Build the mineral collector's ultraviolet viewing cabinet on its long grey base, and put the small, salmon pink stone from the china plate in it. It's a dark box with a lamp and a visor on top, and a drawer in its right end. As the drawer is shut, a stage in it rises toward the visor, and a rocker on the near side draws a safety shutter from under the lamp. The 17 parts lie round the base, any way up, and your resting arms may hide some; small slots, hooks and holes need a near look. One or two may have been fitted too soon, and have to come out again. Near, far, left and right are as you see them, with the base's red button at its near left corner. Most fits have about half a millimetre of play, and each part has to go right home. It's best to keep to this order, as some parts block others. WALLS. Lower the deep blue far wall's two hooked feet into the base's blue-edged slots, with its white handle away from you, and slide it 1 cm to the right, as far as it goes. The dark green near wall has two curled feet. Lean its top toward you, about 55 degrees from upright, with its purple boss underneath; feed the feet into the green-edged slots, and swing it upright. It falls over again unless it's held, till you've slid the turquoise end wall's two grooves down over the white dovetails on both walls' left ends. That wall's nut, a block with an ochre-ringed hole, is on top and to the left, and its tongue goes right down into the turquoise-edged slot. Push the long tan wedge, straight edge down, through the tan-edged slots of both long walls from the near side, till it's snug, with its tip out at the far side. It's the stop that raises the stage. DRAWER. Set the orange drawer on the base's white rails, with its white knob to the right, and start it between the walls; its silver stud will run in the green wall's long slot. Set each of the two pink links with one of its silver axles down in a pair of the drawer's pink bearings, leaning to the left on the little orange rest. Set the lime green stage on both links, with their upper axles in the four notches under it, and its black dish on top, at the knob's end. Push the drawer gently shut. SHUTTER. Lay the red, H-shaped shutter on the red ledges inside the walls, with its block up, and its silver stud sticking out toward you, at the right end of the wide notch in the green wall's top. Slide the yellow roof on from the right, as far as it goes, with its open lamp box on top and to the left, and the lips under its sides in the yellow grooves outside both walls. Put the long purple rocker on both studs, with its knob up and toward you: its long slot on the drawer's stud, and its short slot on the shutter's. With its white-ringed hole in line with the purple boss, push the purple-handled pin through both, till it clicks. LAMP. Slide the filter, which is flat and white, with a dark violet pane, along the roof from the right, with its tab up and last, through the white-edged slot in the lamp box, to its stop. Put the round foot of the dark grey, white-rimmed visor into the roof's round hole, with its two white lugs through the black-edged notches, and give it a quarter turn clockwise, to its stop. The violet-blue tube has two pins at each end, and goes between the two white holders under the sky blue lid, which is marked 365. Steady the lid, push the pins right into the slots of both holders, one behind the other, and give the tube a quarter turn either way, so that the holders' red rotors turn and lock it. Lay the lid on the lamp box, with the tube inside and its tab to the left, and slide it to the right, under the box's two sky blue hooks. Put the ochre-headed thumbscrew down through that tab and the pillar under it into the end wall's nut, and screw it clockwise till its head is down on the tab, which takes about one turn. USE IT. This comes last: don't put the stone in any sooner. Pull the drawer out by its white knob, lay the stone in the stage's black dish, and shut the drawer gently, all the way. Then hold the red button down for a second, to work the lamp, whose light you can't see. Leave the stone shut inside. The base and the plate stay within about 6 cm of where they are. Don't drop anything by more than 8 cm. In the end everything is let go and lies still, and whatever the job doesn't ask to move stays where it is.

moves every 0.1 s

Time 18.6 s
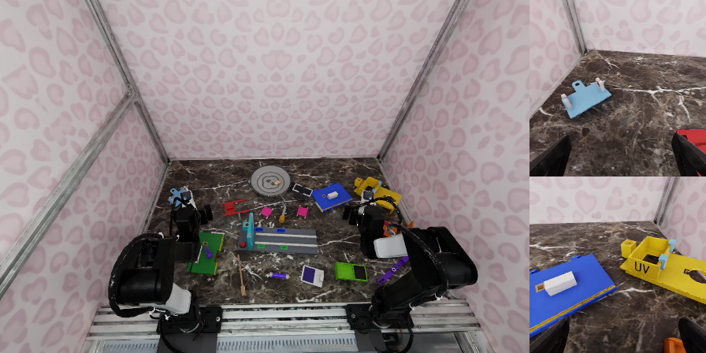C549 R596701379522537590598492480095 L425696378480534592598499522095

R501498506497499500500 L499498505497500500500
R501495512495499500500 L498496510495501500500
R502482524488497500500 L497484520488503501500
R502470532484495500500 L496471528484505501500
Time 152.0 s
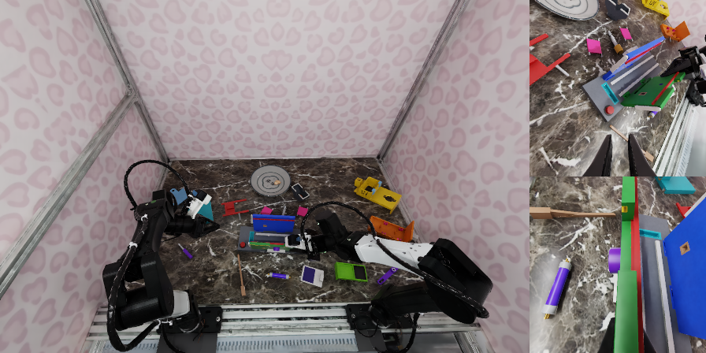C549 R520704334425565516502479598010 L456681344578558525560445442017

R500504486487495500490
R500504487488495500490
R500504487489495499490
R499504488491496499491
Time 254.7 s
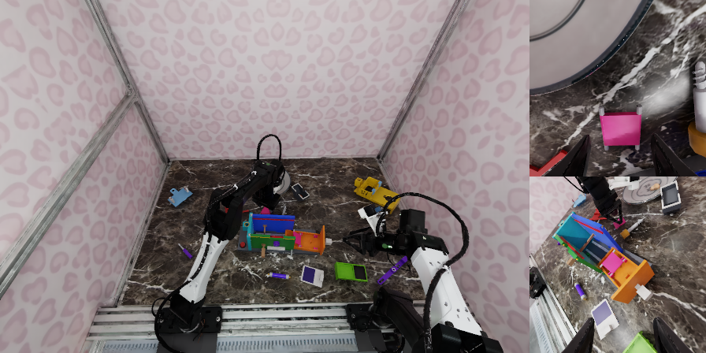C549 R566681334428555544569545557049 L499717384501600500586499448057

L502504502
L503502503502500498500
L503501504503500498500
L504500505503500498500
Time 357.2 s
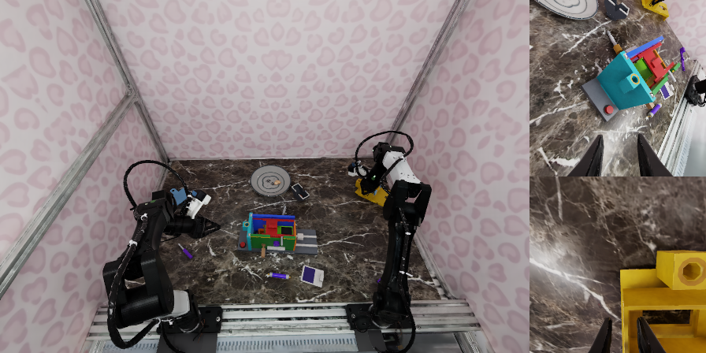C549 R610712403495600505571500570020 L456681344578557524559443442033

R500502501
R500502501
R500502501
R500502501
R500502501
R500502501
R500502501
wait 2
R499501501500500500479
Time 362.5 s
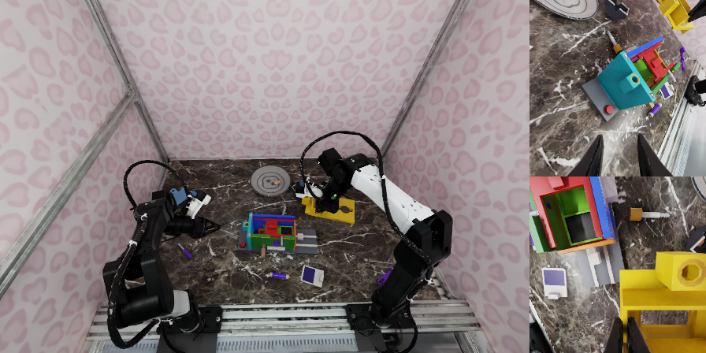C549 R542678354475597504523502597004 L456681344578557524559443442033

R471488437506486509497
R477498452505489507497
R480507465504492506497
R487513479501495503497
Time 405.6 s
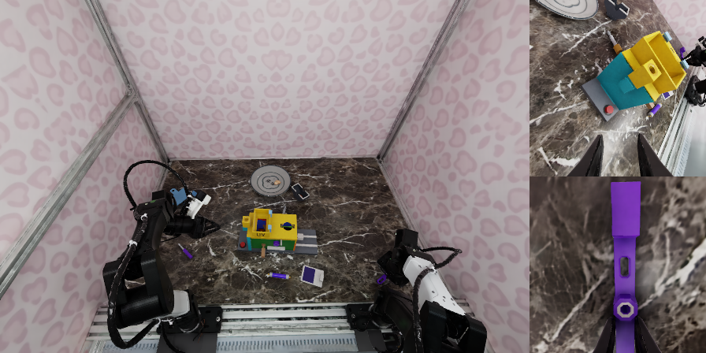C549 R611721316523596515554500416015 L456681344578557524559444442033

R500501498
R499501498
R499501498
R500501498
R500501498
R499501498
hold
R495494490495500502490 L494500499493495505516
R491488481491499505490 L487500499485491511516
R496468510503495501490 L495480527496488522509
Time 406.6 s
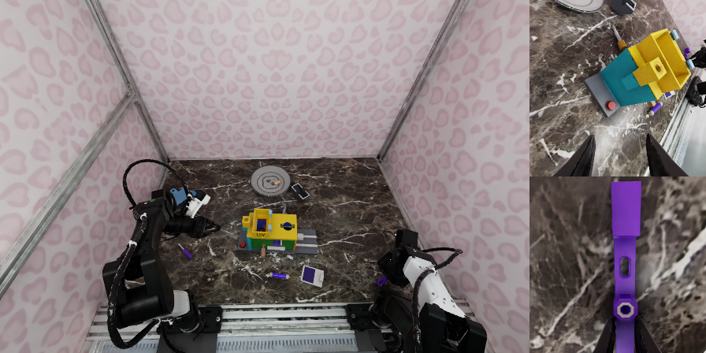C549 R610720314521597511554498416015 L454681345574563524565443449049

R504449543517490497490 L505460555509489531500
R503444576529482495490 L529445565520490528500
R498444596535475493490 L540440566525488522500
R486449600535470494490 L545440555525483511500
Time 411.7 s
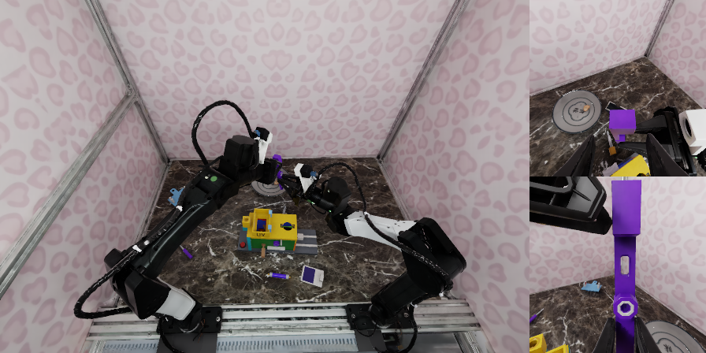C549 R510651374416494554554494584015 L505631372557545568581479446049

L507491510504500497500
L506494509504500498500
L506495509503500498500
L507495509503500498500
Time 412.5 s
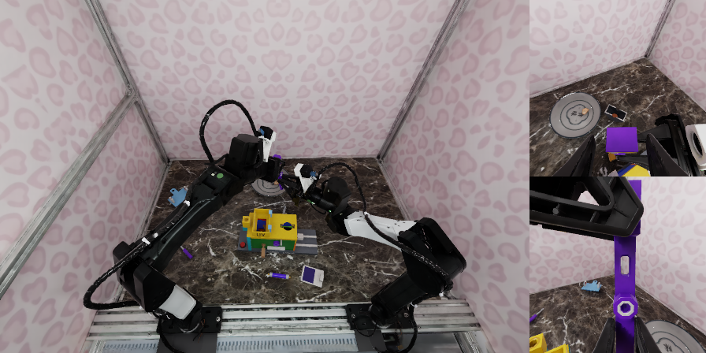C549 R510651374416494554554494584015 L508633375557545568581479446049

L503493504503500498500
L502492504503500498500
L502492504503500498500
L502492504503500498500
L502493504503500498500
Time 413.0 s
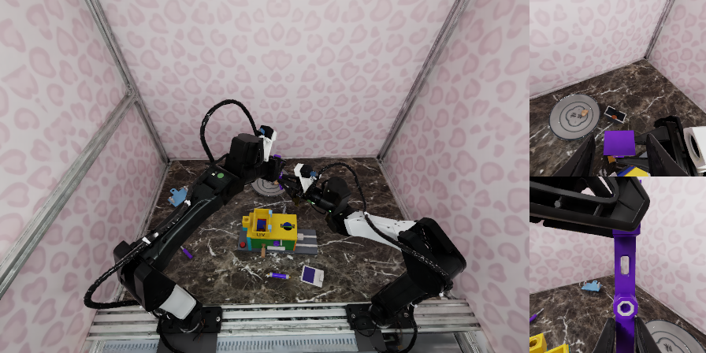C549 R510651374416494554554494584015 L508632375558544569581479445049

L501495503
L501498502
hold
hold
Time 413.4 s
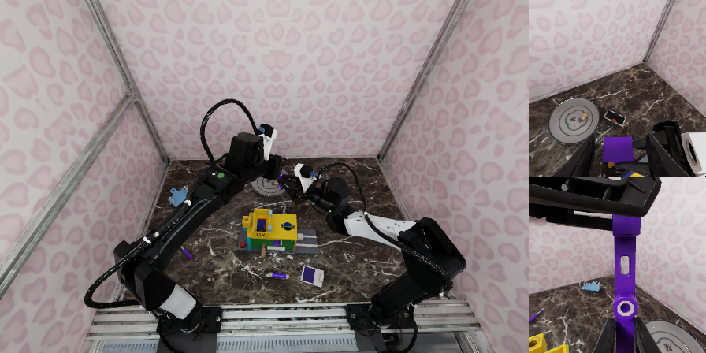C549 R510651374416494554554494584015 L509630376558542569581479445049

hold
hold
hold
L499500500500500501460
L499501500500500501460
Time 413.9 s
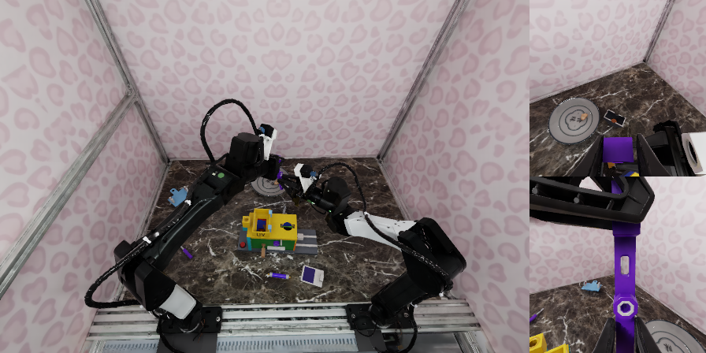C549 R510651374416494554554494584016 L509631376558542570581479445026

L499501500500500501469
L500501499499501500479
L500501499499501500479
L501501499499501500479
L502501498
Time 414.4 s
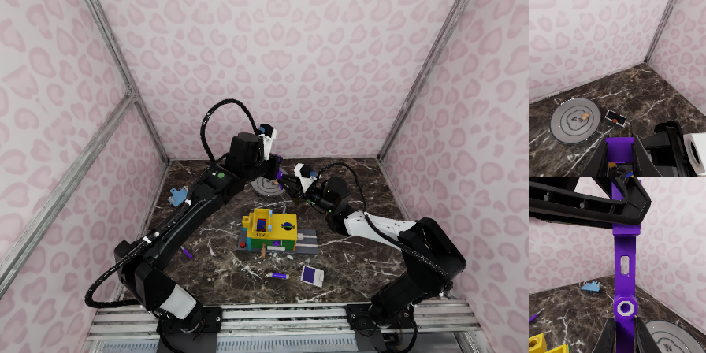C549 R510651374416494554554494584016 L509631376558542570581480445021

L501501498
hold
hold
L501501498
L501501498
L501501498
L501501498
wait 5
R500500499501500500519
R500500499500500500519
R500500499500500500517
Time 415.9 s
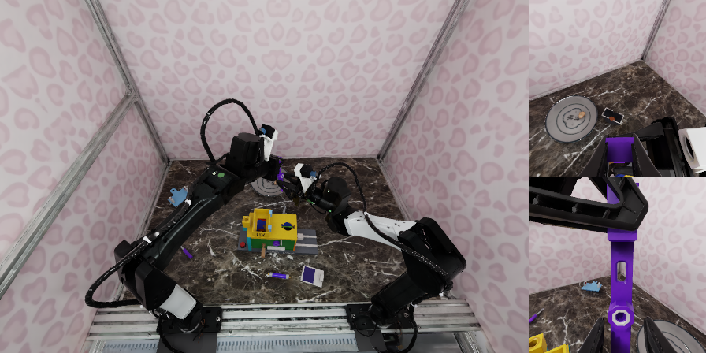C549 R510651374416494554554494584033 L510631375560544567579478443021

L497498503
L496496505503496500490
L496496505503496500490
R505501493500498500500 L496496505502497500490
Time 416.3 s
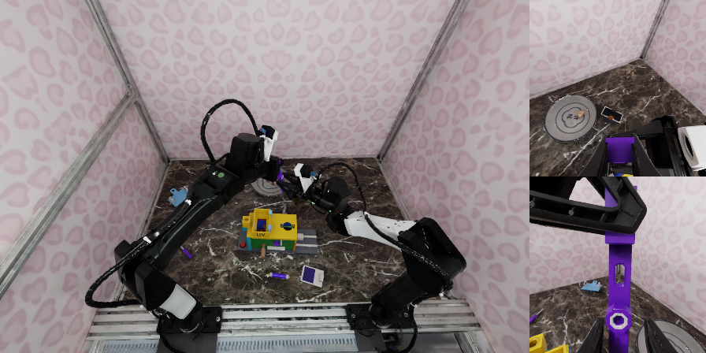C549 R510651374416494554554494584033 L509632375560544567579478443021

R511501487500496500500 L497496505502497500490
R516502485500497500500 L498496503
R519499485 L500496502
R517495487501500501500 L500496502
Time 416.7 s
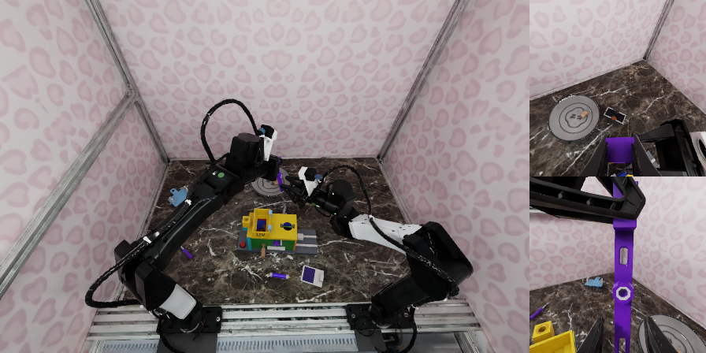C549 R513652371415495553553494585033 L509631375558544569581479445021

R514496489 L500497501
R512497490 L500497501
R511499492 L501498500
R511500493500501501500
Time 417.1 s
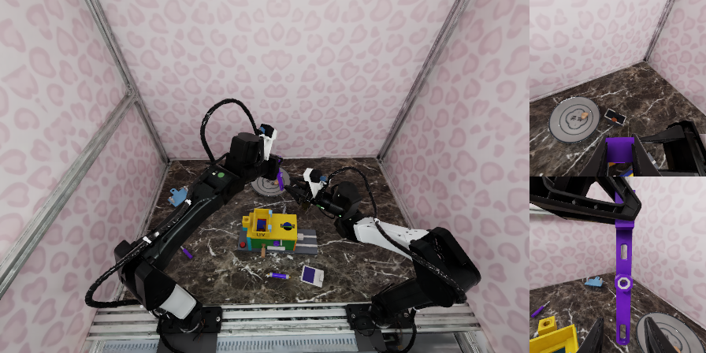C549 R516652370415495553553494584033 L509631376558543569581479445022

R511499493
R511499493
R509497494
R506497495
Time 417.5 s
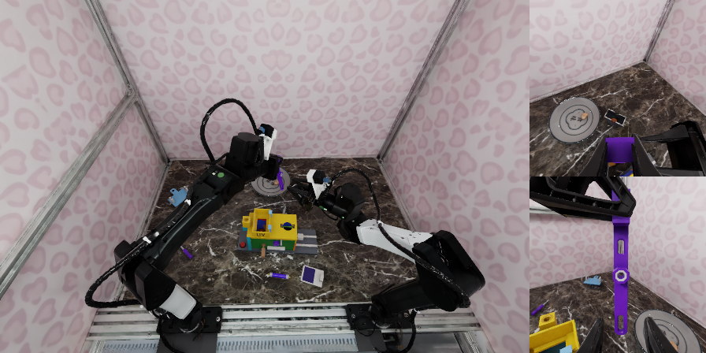C549 R519652369416495554554494584033 L509631376558543569581479445022

R504498495
R504498495
R504498495
R504498496
R503497497
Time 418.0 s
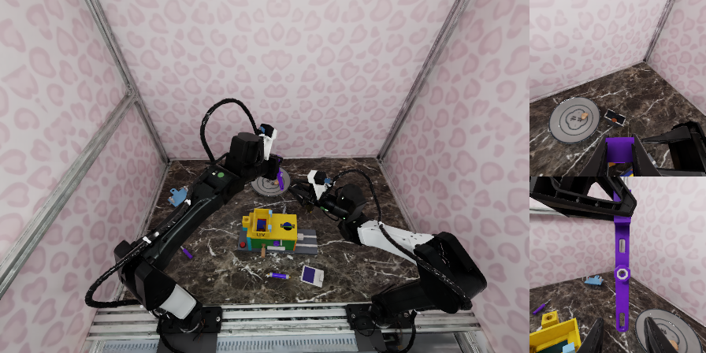C549 R519652368416495554554494584033 L509631376558543569581479445022

R502497498
hold
hold
hold
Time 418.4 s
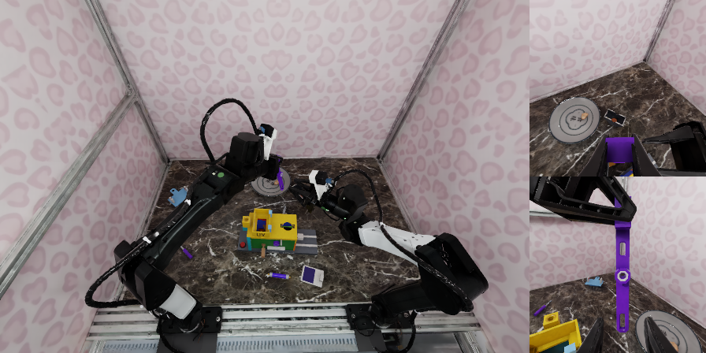C549 R520651368416494553554494584033 L509631376558543569581479445022

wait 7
R504525498492499491500
R508550496483498483500
R525565493476499478500 L511500495502507500490
R540571489472500476500 L522499489505514500490
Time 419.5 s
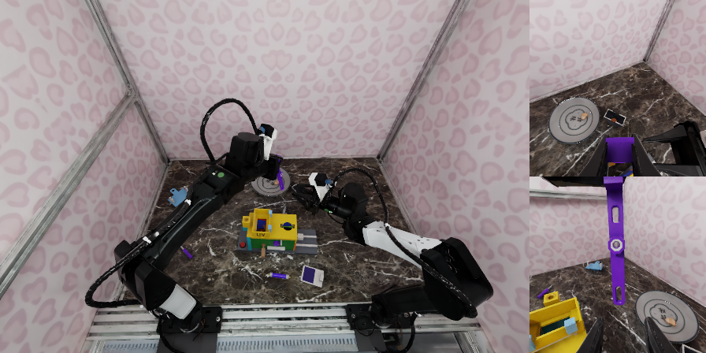C549 R525661368417510554554498584033 L509630376559542569580479444022

R553568480469501478500 L540507478506522501490
R557563470467500481500 L554516467505529503490
R555558454465499486500 L563529456504534504490
R551554442463498490500 L564538451503536505490
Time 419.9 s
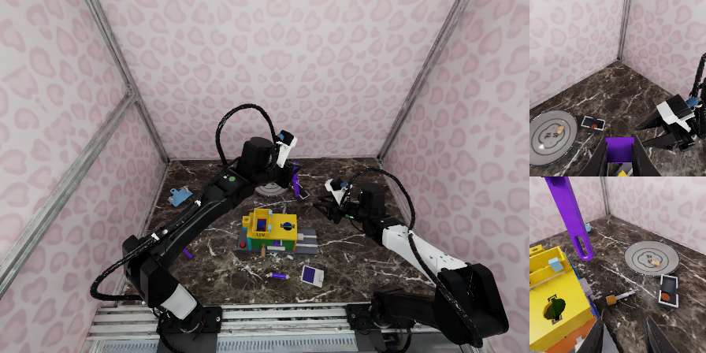C549 R545674363425538554562510578033 L525633366575540553563483424022

R544545431462498496500 L559542445503536505490
R538536425462499501500 L556538441504536503490
R529524427467500505500 L551535436505536502490
R521515431471502508500 L547533433505537500490
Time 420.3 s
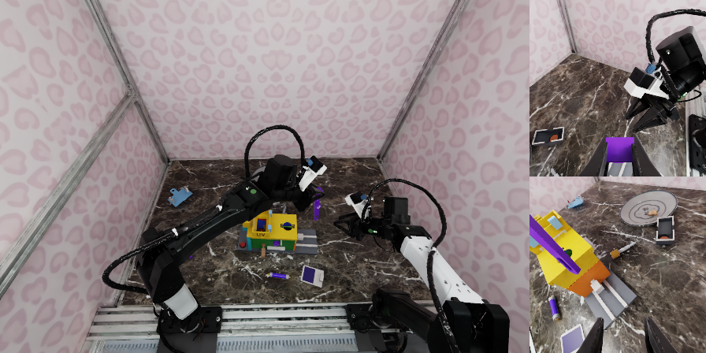C549 R560681350430552548567528568033 L541643351586542529538486408022

R512508444478502509500 L533549431504536507490
R507503455483503509500 L520566430504534515490
R501502468488501508500 L490581439504528528490
R499500478492500507500 L464591447503522538490
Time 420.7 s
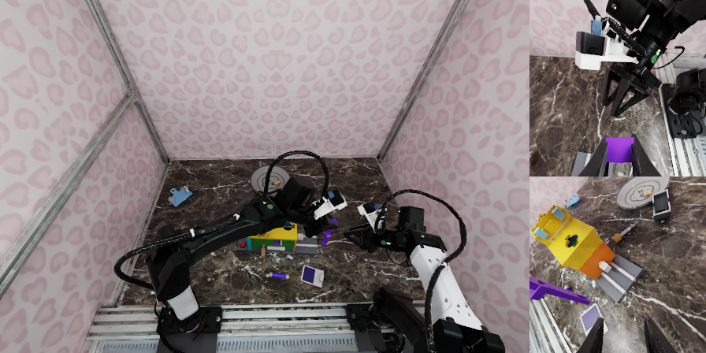C549 R567682338431556547571540557033 L550659329584554501505494400022

R495501485494498506500 L436581465504514542490
R494501488496498505500 L419568479505509543490
R493500490496497504500 L415547488506507538490
R493500491497497504500 L417527491506506532490
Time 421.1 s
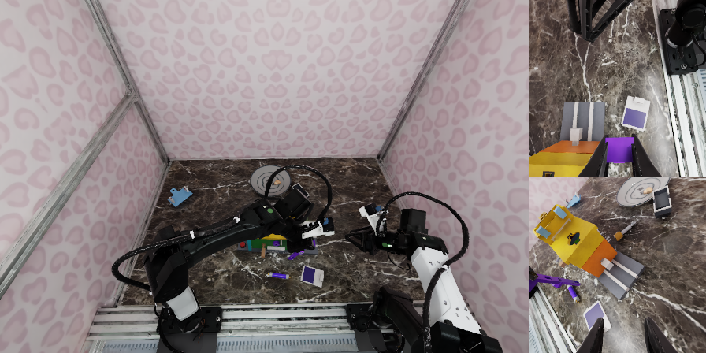C549 R567682336431556546571542556033 L533677324560580497497499400022

R494500492497497504500 L438514496506506520490
R494500493497497504500 L456511498505505512490
R495500494497498503500 L469521501501504509490
R496500496498498502500 L475531503498502509490
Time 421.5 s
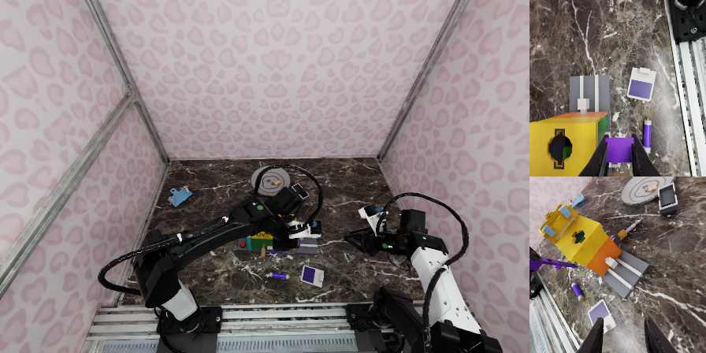C549 R566682335429555544569544557033 L522679326551586501493505400022

R498500498 L478532501496501509490
L481530499496500508490
L486523497496501506490
L489518496497501505490
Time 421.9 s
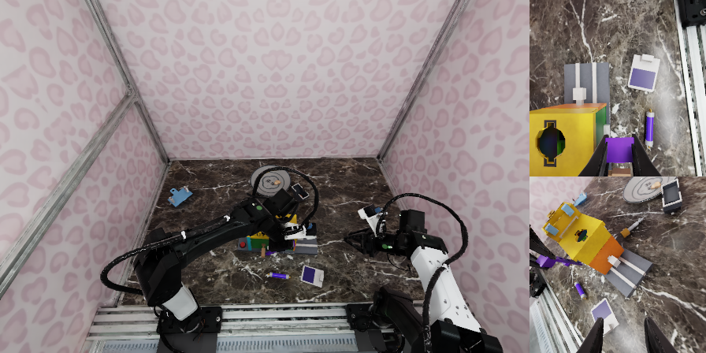C549 R566682334428554543568546557033 L519684327548588500494503400022

L491513496497501504490
L491513495497501504490
L491513495497501504490
L491512495497501504490
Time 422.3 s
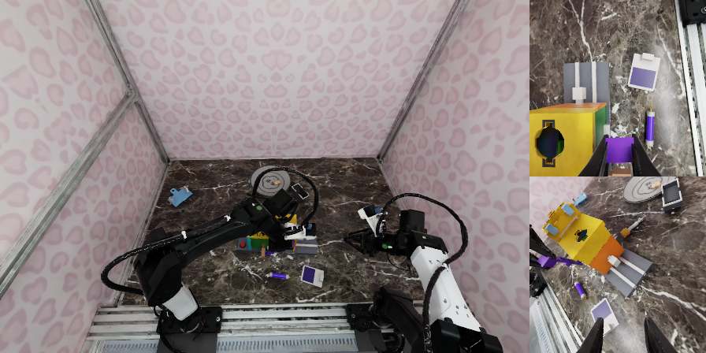C549 R566682334428554543568546557033 L519685327547588500493503400022

L492511495497500504490
L492509496497500504490
L492507497498500503490
L494505497498500503490
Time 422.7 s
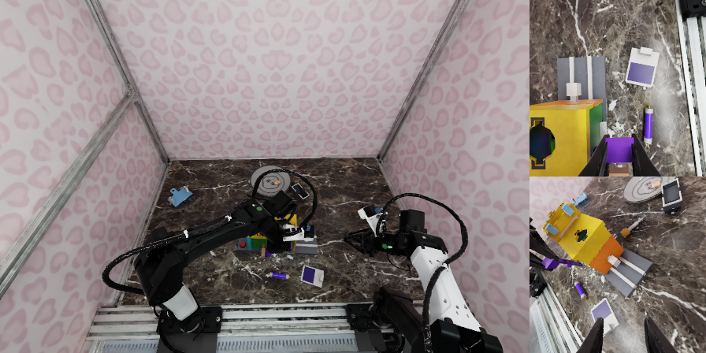C549 R566682334428554543568546557033 L517687327545589498493501400022

L497501497
L500498498
L501497499
L502497500
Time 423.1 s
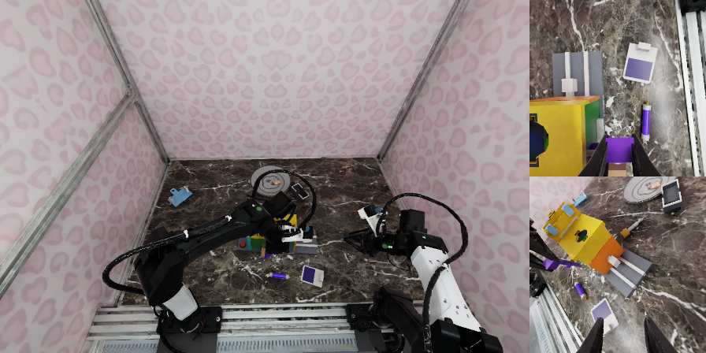C549 R566682334428554543568546557033 L516688326544590497493500400022

L503497500
L503497500
L503497500
L502497501
L502497501
L502497501
L503496503
L504496504
L503497503
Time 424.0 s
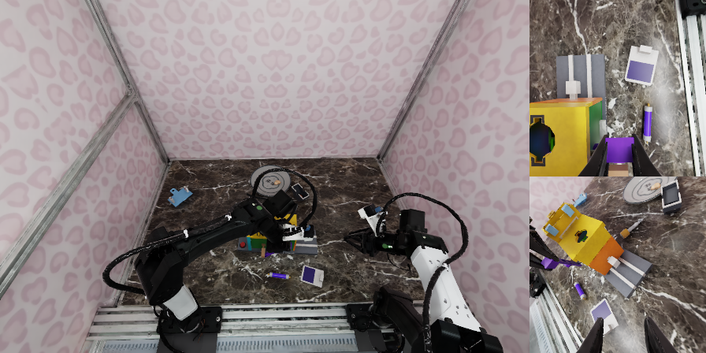C549 R566682334428554543568545557033 L517687327545589498493501400022

hold
hold
L499502499
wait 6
L500501500
L499501501
hold
hold
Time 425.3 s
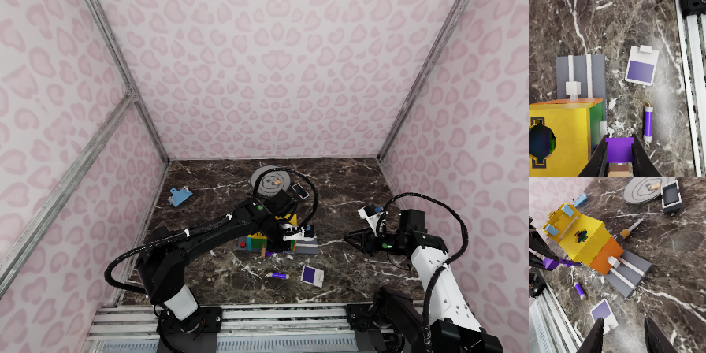C549 R566682334428554543568545557033 L517687327544590497493501400022

L499501502
L499501503
L499500505
L500500506
L501499507
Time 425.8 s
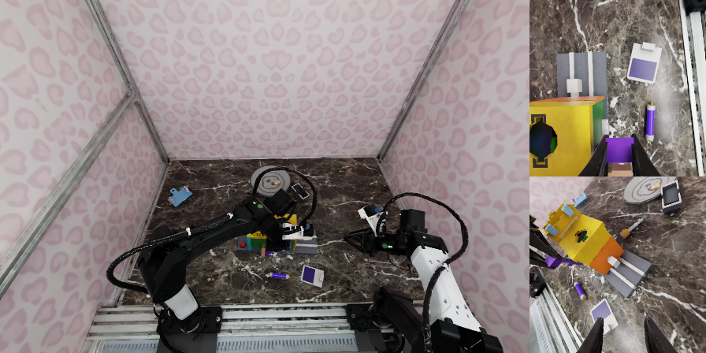C549 R566682334428554543568545557033 L517688328544590497493500400022

L502497507
L503496508
L503496510
L503496508
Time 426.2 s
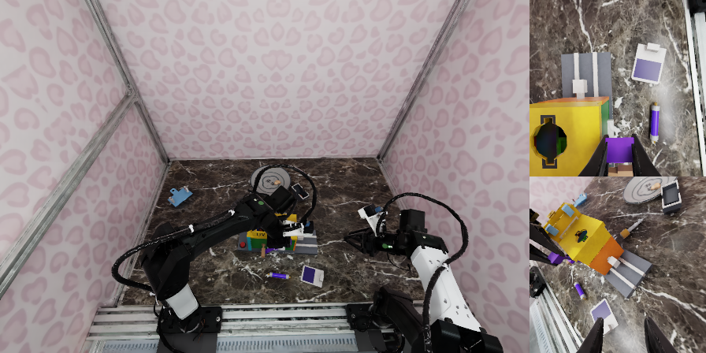C549 R566682334428554543568545557033 L517688331544590497493500400022

L502496505
L502496504501500498490
L502496504
L502496504
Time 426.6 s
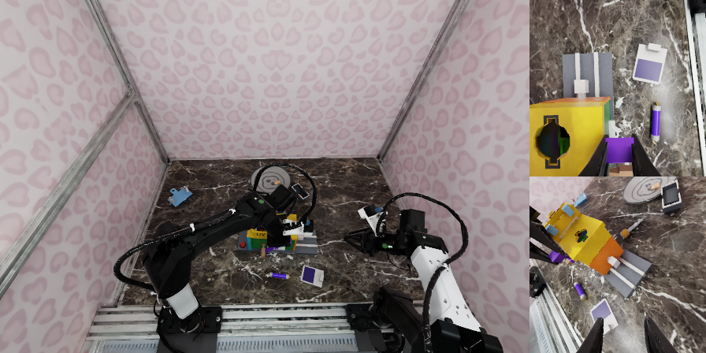C549 R566682334428554543568545557033 L517687331544590497493500400022

L502496504
L502496503
L502497503
L502497503
L502497503
L502497503
L502497503
L502497503
L502497503
L502497503
L502497503
L502497502
L502498502
L502498502
L502498502
L502498502
L502498502
L502499500501500501490
L502500498501500502490
L503500498
L505500497
L504500499
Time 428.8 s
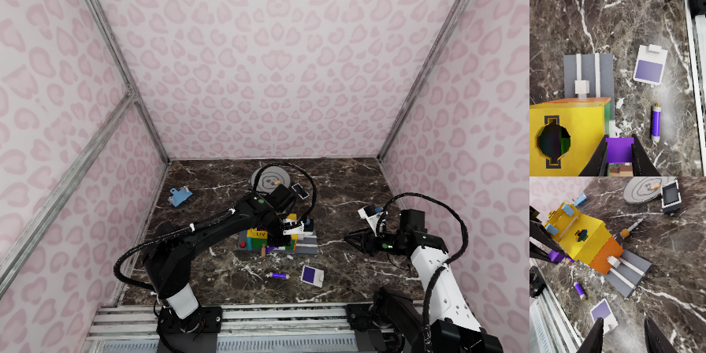C549 R566682334428554543568545557033 L518687332544590497494500400022

L503500499
L502502499
L501503499
L501503499
L501503499
L501503499
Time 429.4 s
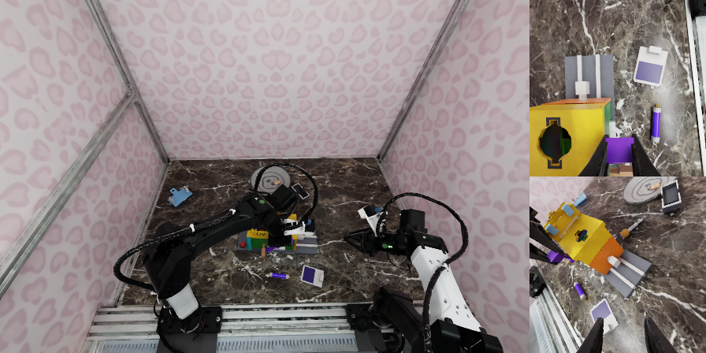C549 R566682334428554543568545557033 L518687331544590498494501400022

L500502500
L500502500
L500502500
L499502500
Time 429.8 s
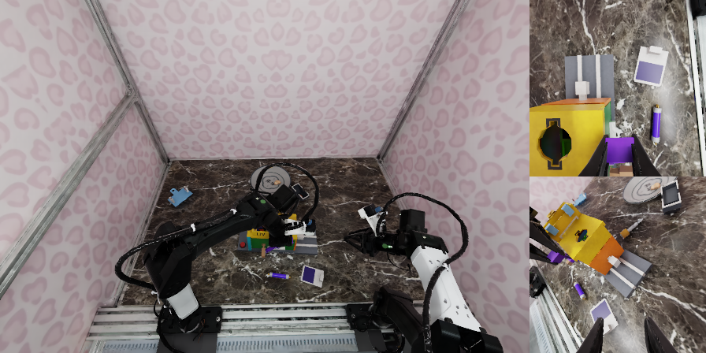C549 R566682334428554543568545557033 L519687331543590498494501400022

L499502500
L499502500
L500501500
L501499500
L501499500500500500514
L500499500500500499511
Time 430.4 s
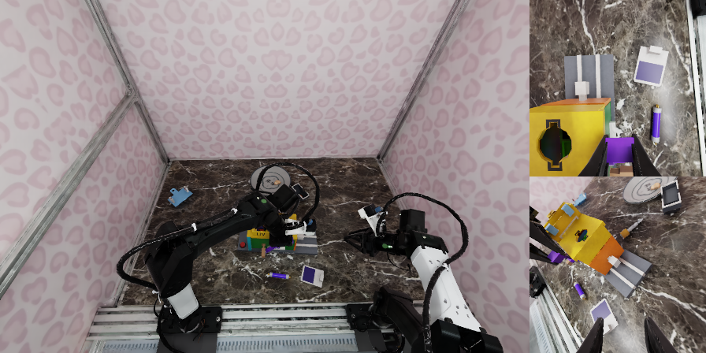C549 R566682334428554543568545557033 L519686332543590499494502400027

L500499500500500499509
L496502495
L493504491496500502500
L492505490495500503500
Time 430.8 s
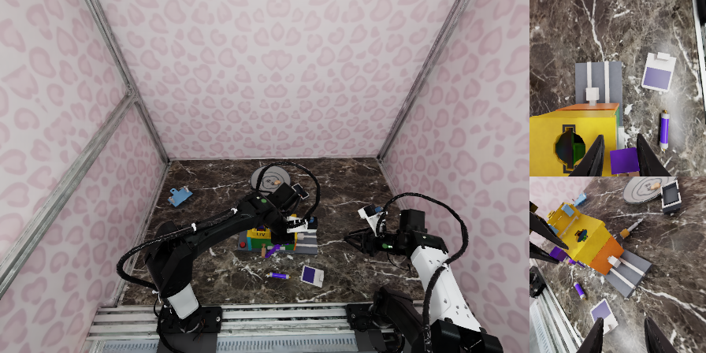C549 R566682334428554543568545557033 L521685334546589502494505400032

L492505490495500503500
L492505490495500503500
L493504491496500503500
L495503493497500502500
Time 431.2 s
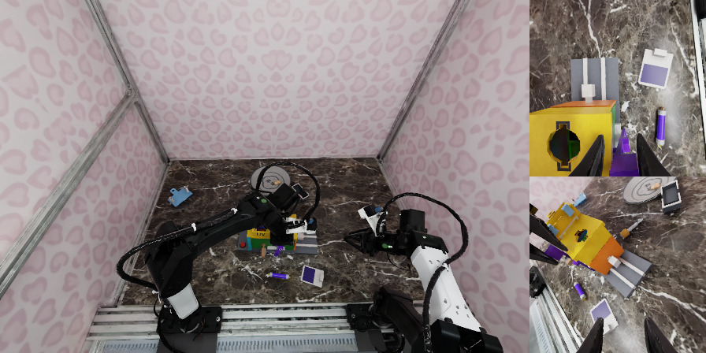C549 R566682334428554543569545557033 L520686333544590500494503400032

L497502494
L498501496
L499501498
hold
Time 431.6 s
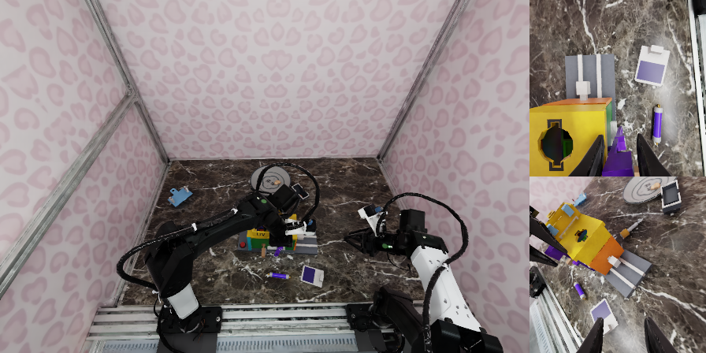C549 R566682334428554543569545557033 L519687332543590498494501400032

hold
L500498500
L501498500
L501498500
L501498501
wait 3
L497498501500501499500
L494498500499501500500
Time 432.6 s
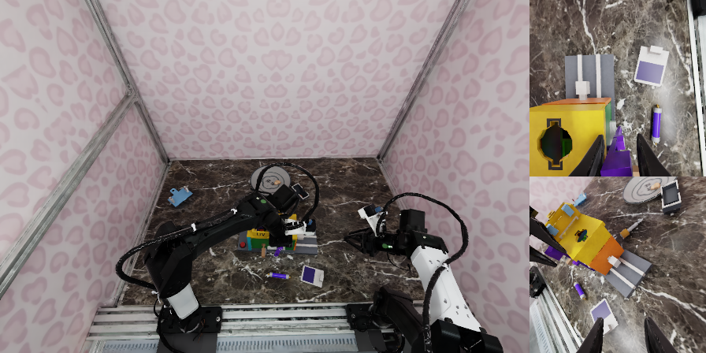C549 R566682334428554543569545557033 L519687331543590498494501400032

L492498500
L492499499
L491500502
L490500503
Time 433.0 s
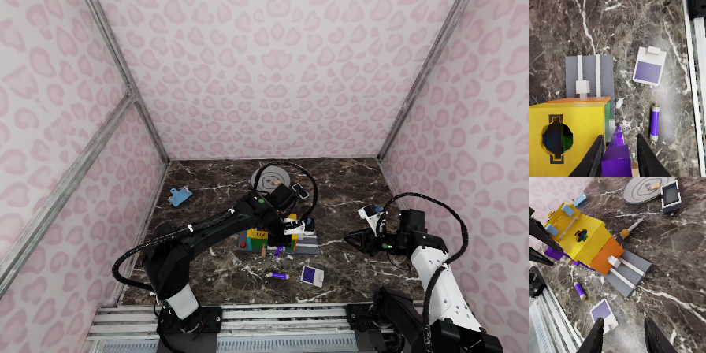C549 R566682334428554543569545557033 L518685331544590498494500400032

L490499504
L492499503
L495499501
L497499501
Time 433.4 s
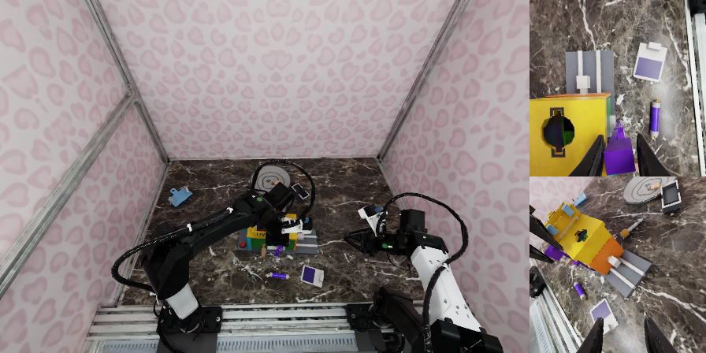C549 R566682334428554543569545557033 L516686332543590497494500400032

L497499501
L498499501
L497499501
L498499501
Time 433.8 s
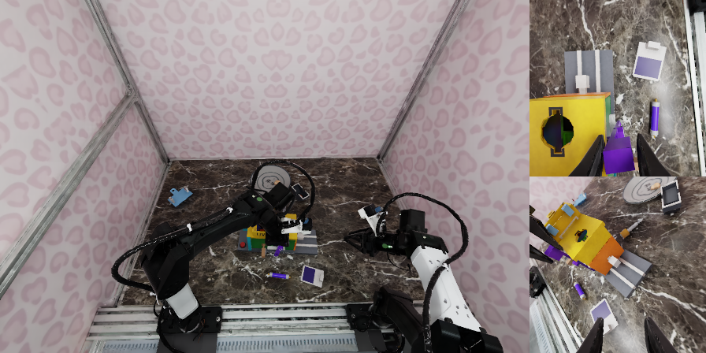C549 R566682335428554543569545557033 L516686332543590497493499400032

L498499502
L500498501
hold
L501498501
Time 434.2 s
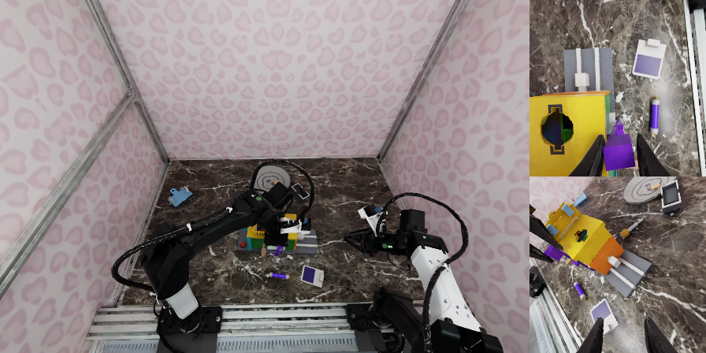C549 R566682335428554543569545557033 L515686332542591496493499400032

L502498501
L502498501
L502498501500499499468
L501498501500499499468
L501499501500499499477
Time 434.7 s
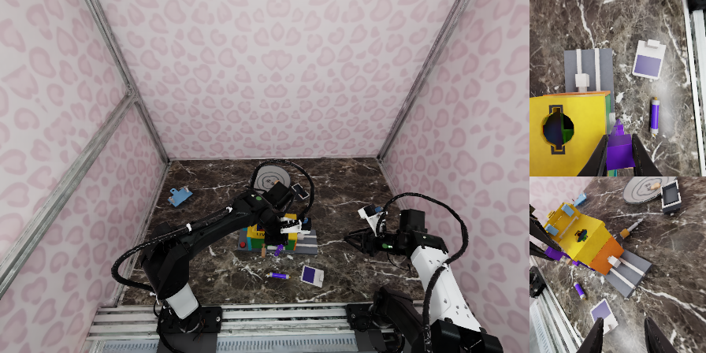C549 R566682335428554543569545557033 L515685332543590496493499400023

L501499501500499499477
L501499501501499499477
hold
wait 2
L501502501
